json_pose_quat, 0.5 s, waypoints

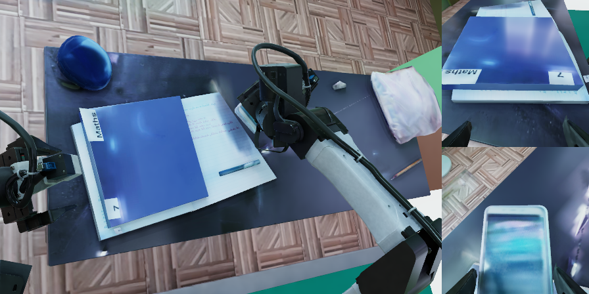R 458 -129 100, 61 -28 -74, -46 -89 -4, 74. L 191 210 57, 44 -77 -47, -87 -50 1, 91. Camera 45 263 726, 38 -41 -83, 16 -85 50
{"right": {"position": [0.458, -0.129, 0.100], "rotation": [0.066, 0.905, -0.228, 0.353], "gripper": 0.074}, "left": {"position": [0.191, 0.210, 0.057], "rotation": [0.261, 0.745, -0.427, 0.442], "gripper": 0.091}}

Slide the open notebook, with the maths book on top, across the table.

{"right": {"position": [0.516, -0.194, 0.079], "rotation": [0.102, 0.888, -0.304, 0.330], "gripper": 0.060}, "left": {"position": [0.197, 0.204, 0.037], "rotation": [0.250, 0.749, -0.433, 0.436]}}
